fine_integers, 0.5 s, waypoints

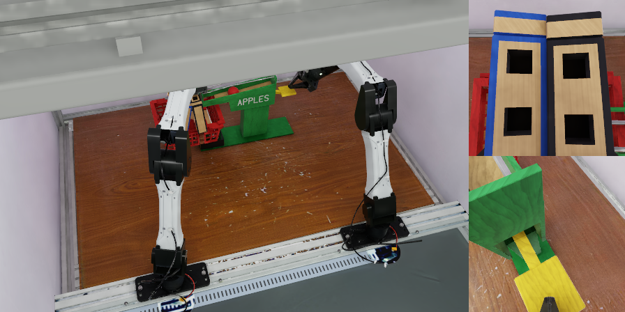R 503 -209 200, 36 60 -71, 86 -51 0, 0. L 499 155 266, 66 0 -75, 1 -100 1, 69. Camera -598 311 1164, 65 -19 -74, -27 -96 1
50333,-20896,20041,-22605,-12961,-9289,0,49933,15490,26570,29297,188,11116,6906

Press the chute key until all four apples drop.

49956,-21291,15785,-23030,-12737,-8530,0,49933,15490,26570,29297,188,11116,5874
